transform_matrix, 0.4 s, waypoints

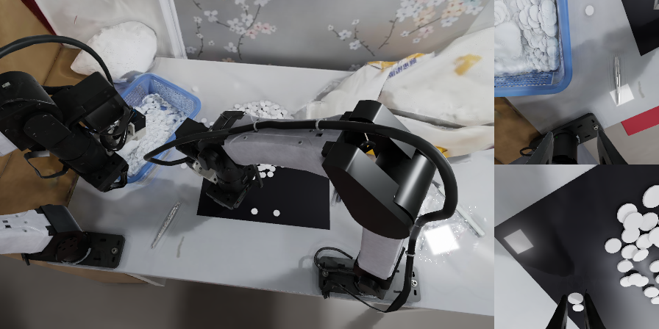R 141 -20 32, -1 -2 -100, 90 -44 0, 14. L 118 208 145, 7 -4 -100, -51 -86 0, 40. Camera -106 -81 704, 44 6 -90, 11 -99 -1
right matrix: 0.442 0.897 -0.011 0.141 0.897 -0.442 -0.021 -0.020 -0.024 -0.001 -1.000 0.032; gripper: 0.014
left matrix: 0.860 -0.506 0.070 0.118 -0.504 -0.863 -0.041 0.208 0.081 0.000 -0.997 0.145; gripper: 0.040

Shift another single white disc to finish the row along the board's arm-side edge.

right matrix: 0.435 0.900 -0.008 0.138 0.900 -0.436 -0.011 -0.017 -0.013 -0.003 -1.000 0.033; gripper: 0.009
left matrix: 0.858 -0.508 0.075 0.117 -0.506 -0.861 -0.042 0.207 0.086 -0.002 -0.996 0.145
